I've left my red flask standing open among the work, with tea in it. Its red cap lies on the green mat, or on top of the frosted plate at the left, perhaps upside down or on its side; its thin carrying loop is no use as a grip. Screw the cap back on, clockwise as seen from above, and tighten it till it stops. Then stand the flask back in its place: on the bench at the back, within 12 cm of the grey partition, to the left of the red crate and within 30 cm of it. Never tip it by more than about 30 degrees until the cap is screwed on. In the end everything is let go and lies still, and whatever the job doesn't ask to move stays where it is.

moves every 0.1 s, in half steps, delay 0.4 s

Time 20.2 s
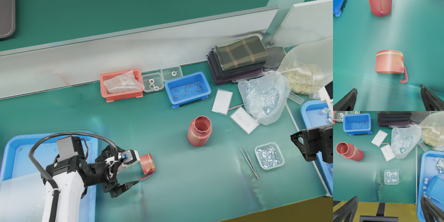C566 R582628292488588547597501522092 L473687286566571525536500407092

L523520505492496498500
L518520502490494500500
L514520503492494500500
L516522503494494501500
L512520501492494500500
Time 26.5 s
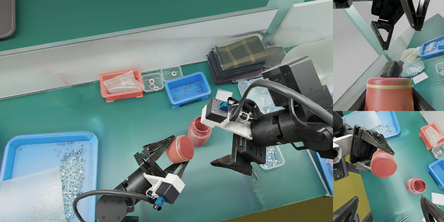C566 R525625288436576503517510598092 L509634287577484562557562445056

R469482493504482511500 L497492505504494493500
R471482492504482511500 L497494505502494492500
R477482493504486509500 L496504509497494493500
R481482492502488509500 L493508511495494495500
R485482493502492509500 L493512511495494497500
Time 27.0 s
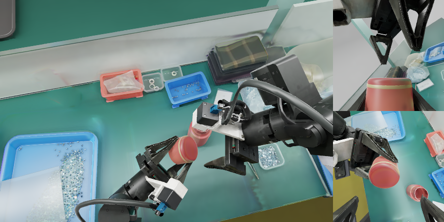C566 R521625287434575499509509599092 L511629286576477561559563450056

R485482495502492509500 L493512511495494497500
R487484495502492509500 L493512511497494497500
R487484495502492509500 L493512511497494497500
R489486495501494506500 L494510509496494499500
R493492496 L497504505
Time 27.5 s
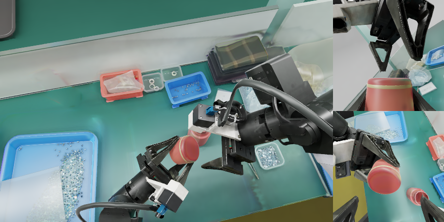C566 R520625287433574497506509599092 L511628286575475561560563451056

R497496497
hold
hold
hold
hold
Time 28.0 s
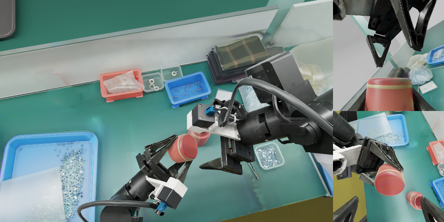C566 R518623287431572496502508600092 L510630287573475563563561451056

R489510502
R479518503502502498500
R472530504
R478542499495506495500
R492534498493508492500
